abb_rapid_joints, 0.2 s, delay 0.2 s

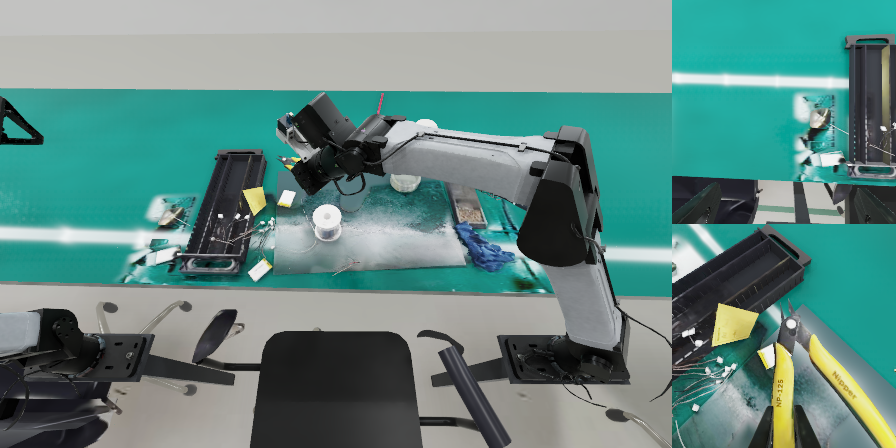R joints 56 133 117 -33 5 6, 354 51 134, 44 50 -74, 74 -67 -1, 16. L joints 13 77 96 -84 6 12, 274 493 310, 45 -1 -89, -1 -100 0, 95. Camera -67 -29 597, 53 1 -85, 1 -100 -1
T_ROB_R: MoveAbsJ [56.3,132.8,117.1,-32.6,5.1,6.2], vmax, fine, tool0;
T_ROB_R: g_MoveTo 16.0;
T_ROB_L: MoveAbsJ [12.9,76.7,96.4,-83.6,6.3,11.6], vmax, fine, tool0;
T_ROB_L: g_MoveTo 94.5;

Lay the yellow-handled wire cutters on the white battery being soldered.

T_ROB_R: MoveAbsJ [58.9,148.1,135.4,-38.6,8.0,9.7], vmax, fine, tool0;
T_ROB_R: g_MoveTo 0.4;
T_ROB_L: g_MoveTo 94.6;
